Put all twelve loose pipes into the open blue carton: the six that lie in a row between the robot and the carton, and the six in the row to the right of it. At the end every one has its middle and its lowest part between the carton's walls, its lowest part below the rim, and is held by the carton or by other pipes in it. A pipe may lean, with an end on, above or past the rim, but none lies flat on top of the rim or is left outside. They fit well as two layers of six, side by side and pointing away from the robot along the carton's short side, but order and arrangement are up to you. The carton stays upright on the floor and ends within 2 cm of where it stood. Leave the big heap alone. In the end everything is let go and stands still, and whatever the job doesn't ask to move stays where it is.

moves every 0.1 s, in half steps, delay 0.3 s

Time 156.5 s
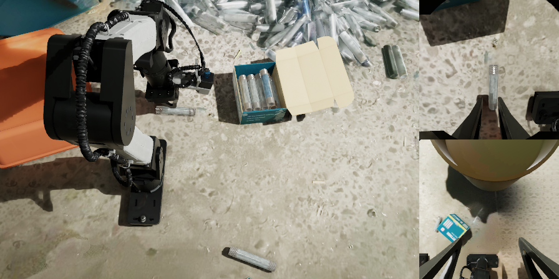C565 R529614182543590499500499400094 L474678357519598497494498400025

hold
hold
hold
hold
L498510500500500500516
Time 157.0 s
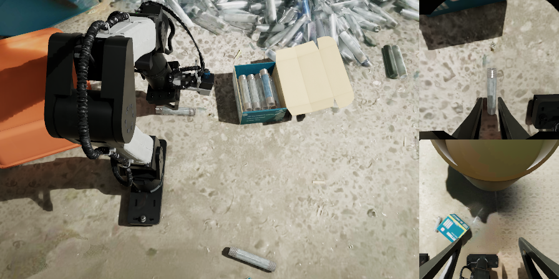C565 R529614182543590499500499400094 L476679357522598496494498400025

L498522498500502500516
L498528496500502500509
L500528498
L500524502
L500522504
L500522502
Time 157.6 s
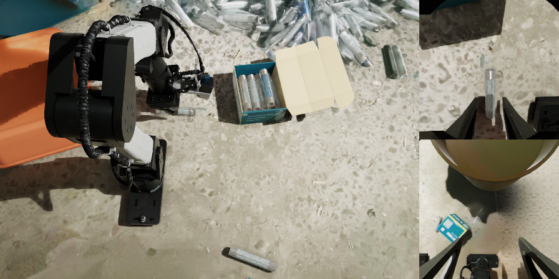C565 R529614182543590499500499400094 L475681356522598496494498400041

L500522502
L500520500
L500514502
L500508502
L500504502
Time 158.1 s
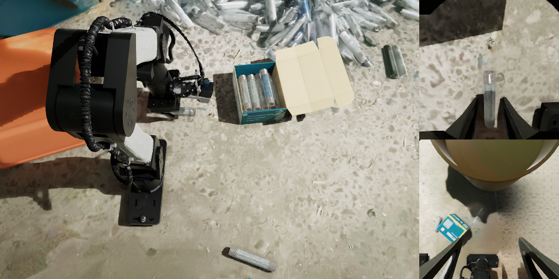C565 R529614182543590499500499400094 L475685356522598497494498400041

L500504500
L500504498
L500504498
hold
hold
L500502500500500500468
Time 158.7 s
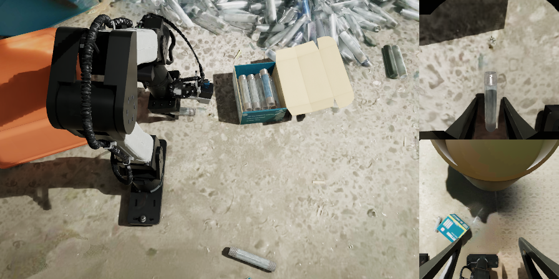C565 R529614182543590499500499400094 L475686356522598497494498400041

L500502500500500500468
L500502500500500500483
L500500500500500500490
L500500500500500500490
L500500500500500500490
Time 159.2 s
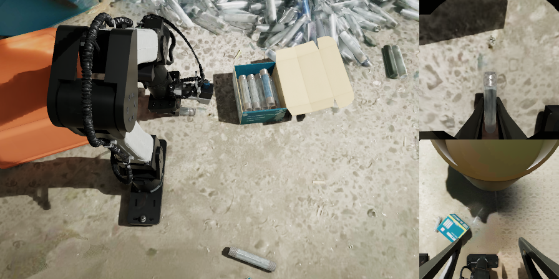C565 R529614182543590499500499400094 L475687356522598497493498400020

L500458500500498500490
L500416500500496500490
L512404502500478500490
L522408506500462500490
L534434494494450500490
L542450488490444500490
L544452498494438500490
L544450510498434502490
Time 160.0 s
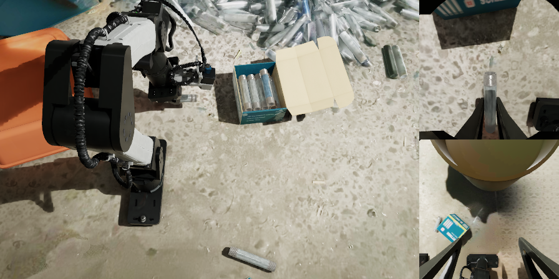C565 R529614182543590499500499400094 L477676359523597502502501400020

L542450516502430504490
L540452520504430504490
L538454522504428504490
L540454528508428504490
L542454532510428504490
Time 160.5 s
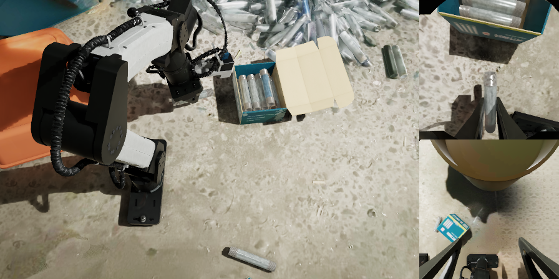C565 R529614182543590499500499400094 L487672357523597502532495405020

L544458532510428504490
L544462534508426504490
L544466536508426504490
L544466536510428504490
L546468536512428504490
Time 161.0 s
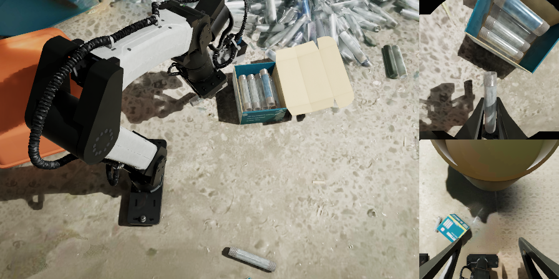C565 R529614182543590499500499400094 L497668357518598508563494423020

L546468536512428504490
L546470536512428504490
L546472536514428504490
L546474534514428504490
L544478532514430504490
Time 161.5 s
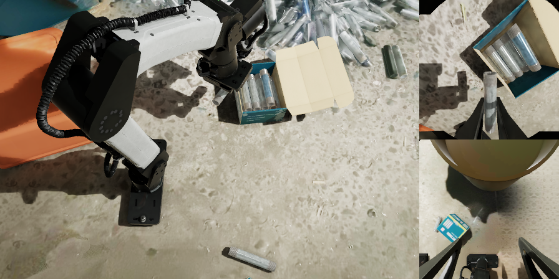C565 R529614182543590499500499400094 L508666360512599512587495450020

L542482530514430504490
L538492528514430506490
L534500526512430506490
L518506524512448506490
L504508520514464506490
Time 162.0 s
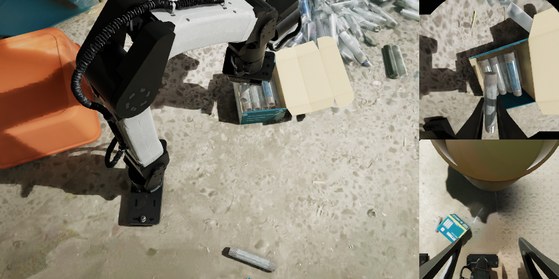C565 R529614182543590499500499400094 L519666363506599516599497485020

L496508518516480504490
L496510518516488504490
L496516516514492504490
L498514518514494504490
L500512520516494504490
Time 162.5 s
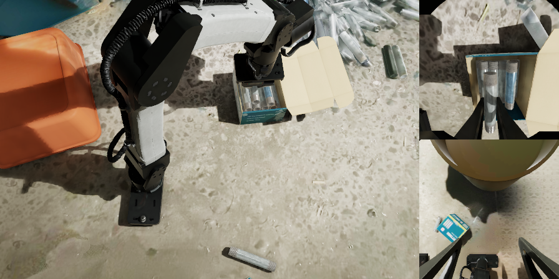C565 R529614182543590499500499400094 L522671364500599515600499508020

L500512520516494504490
L500506520516496504490
L500506520516496504490
L500506520514496504490
L498504518514496504490
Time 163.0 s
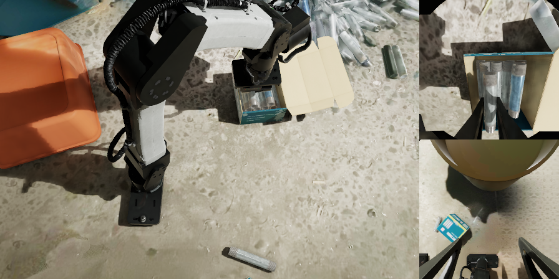C565 R529614182543590499500499400094 L521675363499599515600499510020

L498500518514496506490
L498496518514496504490
L500494520514496504490
L498494518514496504490
L498494518514496506490
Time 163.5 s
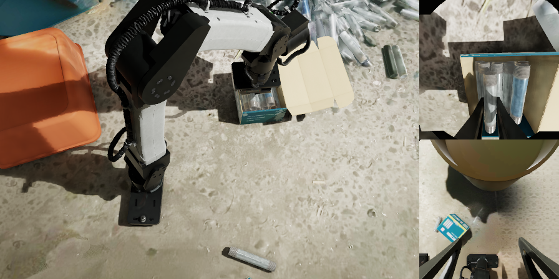C565 R529614182543590499500499400094 L521677363499599516600499510020

L498494516512496506490
L498496512510498504490
L500494508506498502490
L502494506
L502496502
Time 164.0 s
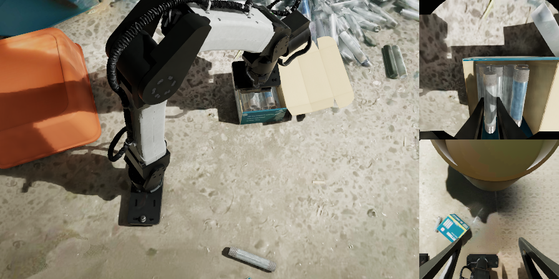C565 R529614182543590499500499400094 L521677365498598519599500511020

L504496502
L504496500
L504496500
L504496500
L504496502
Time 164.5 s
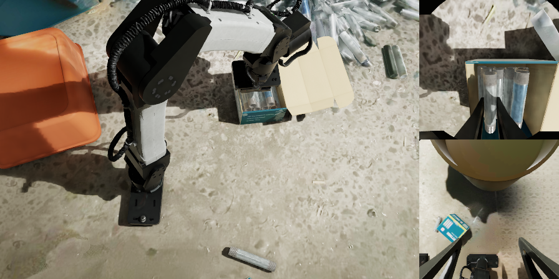C565 R529614182543590499500499400094 L521676366496598522599501512020

L504496502
L504498502
L502498500
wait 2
L500502500500500500514
L500502500500500500505
hold
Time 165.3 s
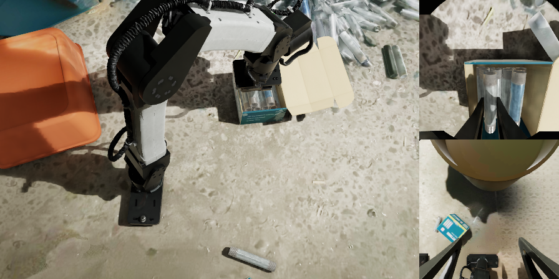C565 R529614182543590499500499400094 L521676366497597522599501512020

hold
hold
hold
hold
L498484498
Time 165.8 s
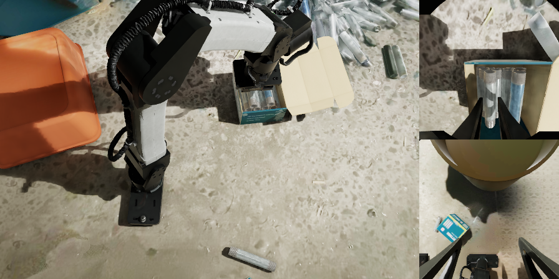C565 R529614182543590499500499400094 L522676366497597522599500512025

L498466496
L498446480500518498500
L492432460498534498500
L487436430498548498500
L487444410496556498500
L483472394492562500500
L477494386490562504500
L475504388490562504500
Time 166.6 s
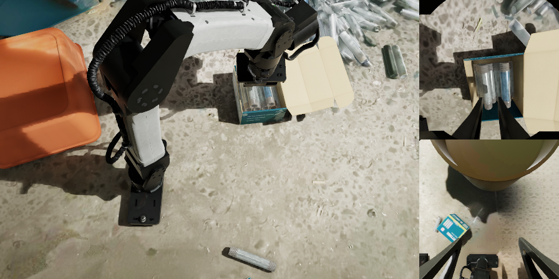C565 R529614182543590499500499400094 L524666363504597526600496498025

L479504392490562502500
L483504394490560500500
L483506396490560498500
L483510396490560498500
L483512398490560498500
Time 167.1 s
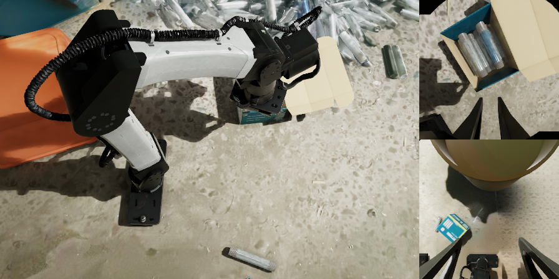C565 R529614182543590499500499400094 L523664344513597522592496462025

L487514398490560498500
L485516398490560498500
L487516400490558498500
L489514402490558496500
L493514404490558496500
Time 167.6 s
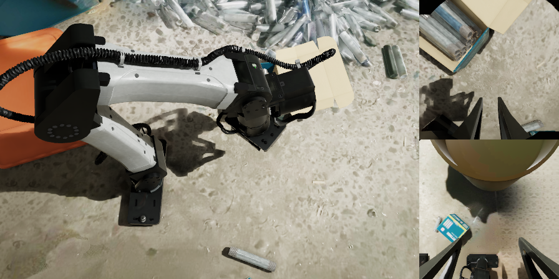C565 R529614182543590499500499400094 L522665326520597513572494431025

L495516404490558494500
L497516404490558492500
L499516406488558492500
L499514406488558494500
L501516406486558494500
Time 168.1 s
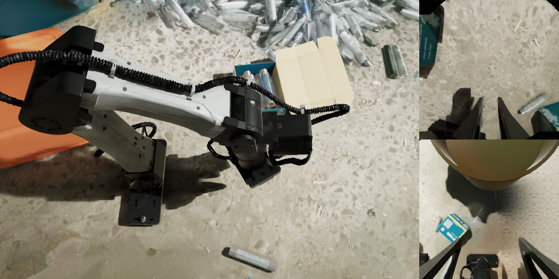C565 R529614182543590499500499400094 L520669308520598502542493410025

L497522402488558498500
L497526404488558500500
L497526404488558500500
L499520410486554498500
L503512428486542496500
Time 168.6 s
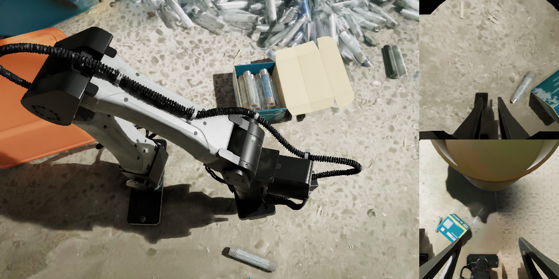C565 R529614182543590499500499400094 L521671291520598491508490401025

L506504436486538496500
L508500442486532496500
L508498444488532496500
L508496448486528496500
L506494454488524496500
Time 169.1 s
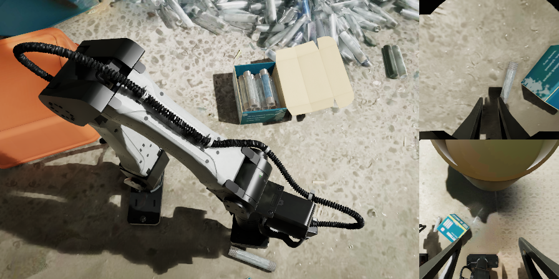C565 R529614182543590499500499400094 L519676278514598485481488403025

L506494460488520496500
L504498466488516496500
L504504474488512496500
L504508476488508498500
L500512480490508498500
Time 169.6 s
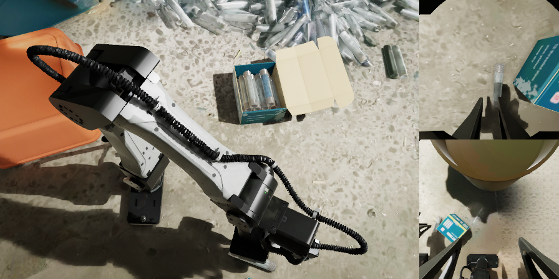C565 R529614182543590499500499400094 L520677273512598482470486406025

L496510482492508500500
L494508484492508500500
L490506488492506502500
L490506490492506502500
L490506490492506502500
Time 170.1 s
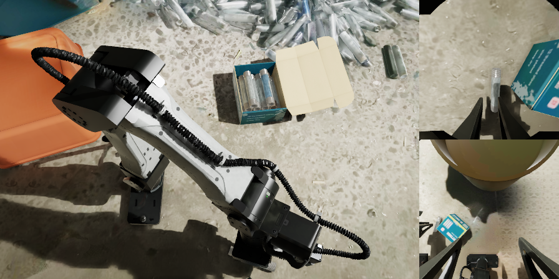C565 R529614182543590499500499400094 L521678271514597480468486406025

L490506490492506502500
L490506492494506502500
L492504494496504502500
L496500496
hold
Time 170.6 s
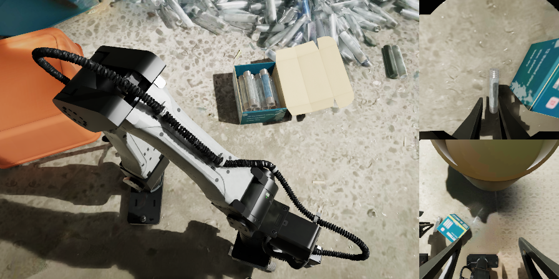C565 R529614182543590499500499400094 L521679270513597478467484407025

hold
hold
hold
hold
L498510494
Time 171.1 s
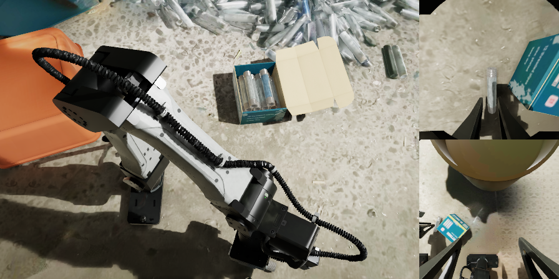C565 R529614182543590499500499400094 L520679269512596476465482408025

L496520490
L496520490
L500520494
L504518498
L504522500
L502524500
L502520500
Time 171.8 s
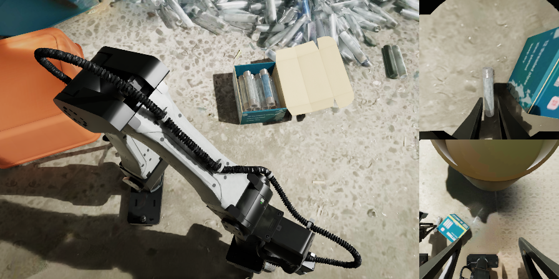C565 R529614182543590499500499400094 L519681268512596476463482409025

L504520498
L506520498
L504524500
L502520502
L502514502
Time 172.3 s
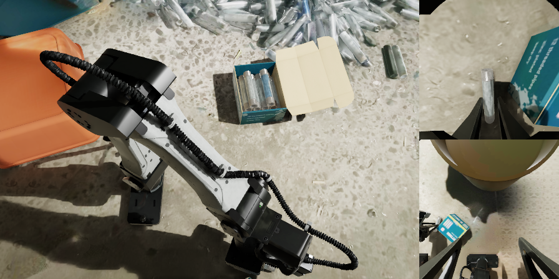C565 R529614182543590499500499400094 L519684267512596475463482409025

L504510502
L504508502
L502508504
L502508504502494502500
L502508504
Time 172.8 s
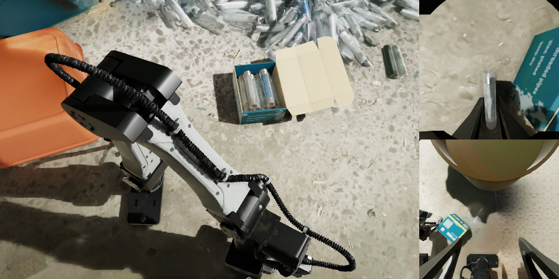C565 R529614182543590499500499400094 L519686267513596475463481409025

L502504504
L502502504
hold
hold
L502502502502500498484
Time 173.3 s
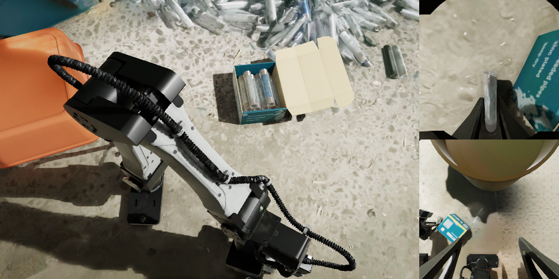C565 R529614182543590499500499400094 L519687267512596475465481408025

L500502502502500500484
L500502502502500500490
L500502502502500500490
L500502502502500500490
hold
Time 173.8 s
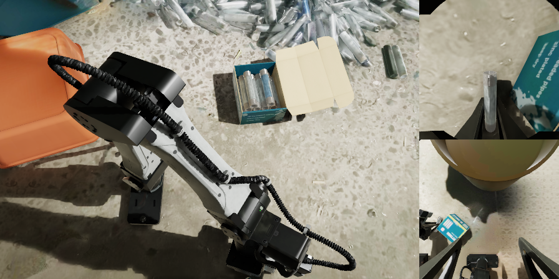C565 R529614182543590499500499400094 L519687267512596475465481408020

L504460512502498500490
L506416522502494500490
L510408548502478498490
L513406568500464494490
L509428586502452496490
L501444592504448502490
L497452590504446502490
L499452590504444500490
L499452590504444500490
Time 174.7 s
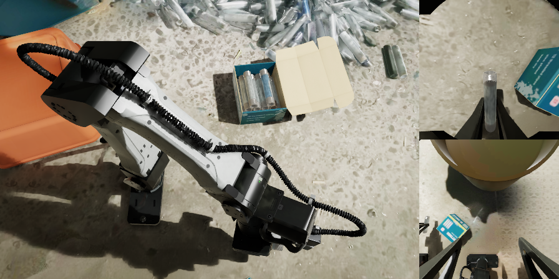C565 R529614182543590499500499400094 L521676277518596480481484403019

L499454592504444500490
L501454592504444500490
L503448590504444498490
L507444588502446496490
L509444588504446494490
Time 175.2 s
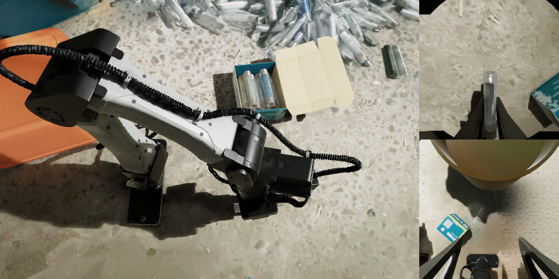C565 R529614182543590499500499400094 L522672294521597491517488402019

L507446590504446494490
L505450590504446496490
L503452592504446498490
L503456592504446500490
L501462590504446502490
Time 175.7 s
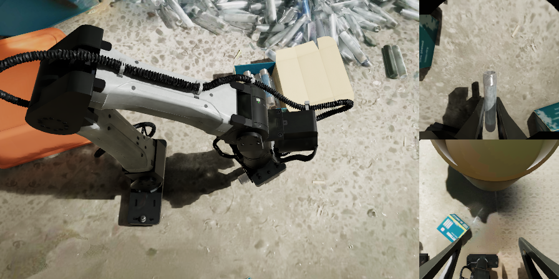C565 R529614182543590499500499400094 L523668312521598502551491414019

L501466590504446502490
L499468590504444502490
L501468592504444502490
L499470594504444504490
L499472594502444504490
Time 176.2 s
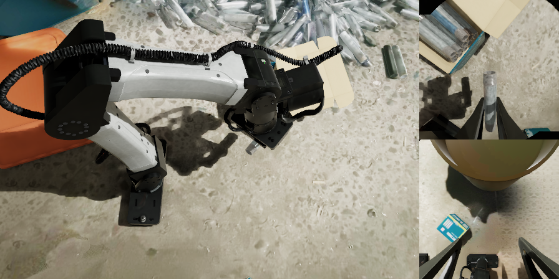C565 R529614182543590499500499400094 L525664329518598512578493437019

L497476594502444504490
L495480592502444504490
L495486590502442504490
L495490588502444506490
L494488562502458504490
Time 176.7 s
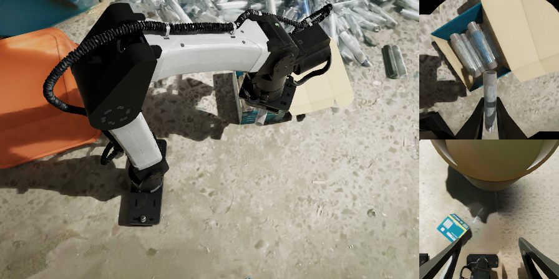C565 R529614182543590499500499400094 L527663347511598518595496468019

L490496552502462504490
L488500542502466504490
L492502546502466504490
L492498542502470504490
L494498530504480500490
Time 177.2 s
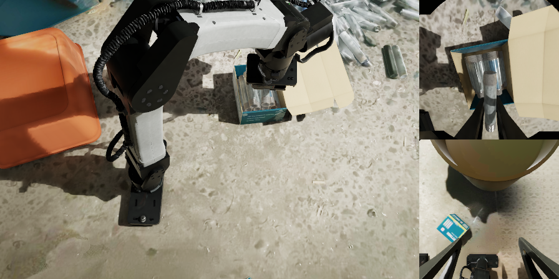C565 R529614182543590499500499400094 L529666360503598520600498496019

L494498520504488500490
L496498514504492498490
L494504512502494500490
L492510512
L490510510
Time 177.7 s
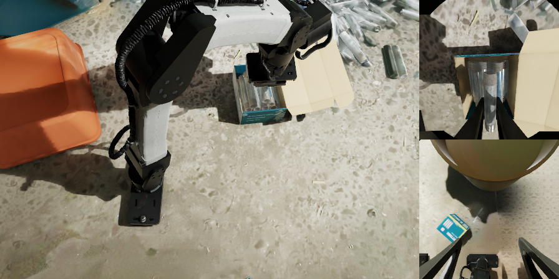C565 R529614182543590499500499400094 L528669364498598520600500508019

L490512510
L490510510
L490508510
L490502510
L490498510
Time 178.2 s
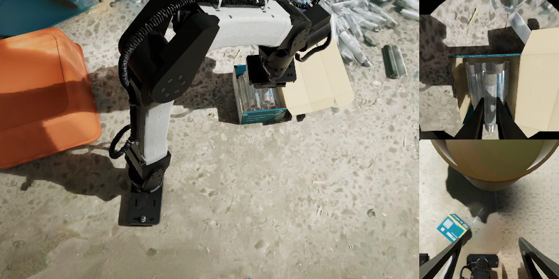C565 R529614182543590499500499400094 L529671365498598520600500509019

L490496510
L490496510
L490496508
L490496508
L492496504
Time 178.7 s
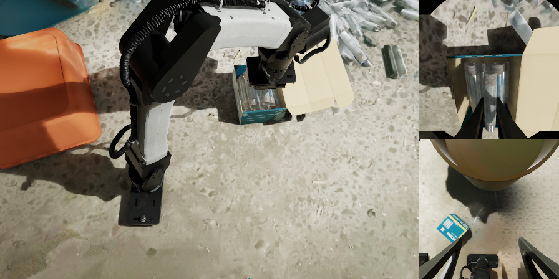C565 R529614182543590499500499400094 L529672365498598520600500509019

L496496502
hold
hold
hold
L500498500500500500514
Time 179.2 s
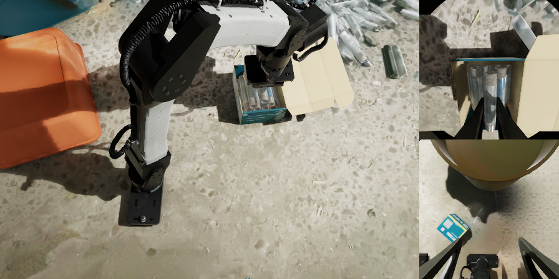C565 R529614182543590499500499400094 L528672366498598521599500511019

L500498500500500500506
hold
hold
hold
hold
L500480498500500500515
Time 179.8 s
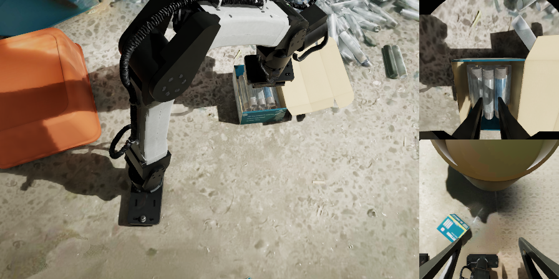C565 R529614182543590499500499400094 L528672366497598521599500511025

L500462498500500500515
L500418498512500500508
L498380498522500502500
L494352494530500502500
L492338490536502504500
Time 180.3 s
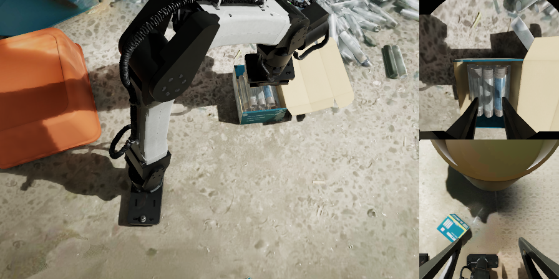C565 R529614182543590499500499400094 L528670367497598521599500511039

L486386486526502506500
L480438488514500508500
L476480488504500510500
L484490490500500506500
L492490492
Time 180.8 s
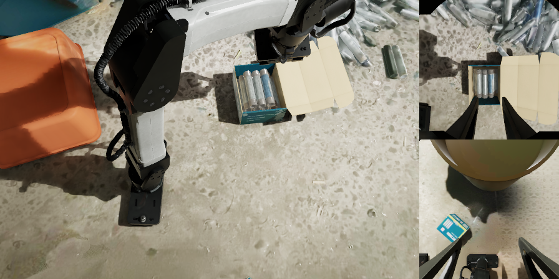C565 R529614182543590499500499400094 L530647368499592538599497511039

L496488492
L498488494
L500488494
L502488496
L504490498
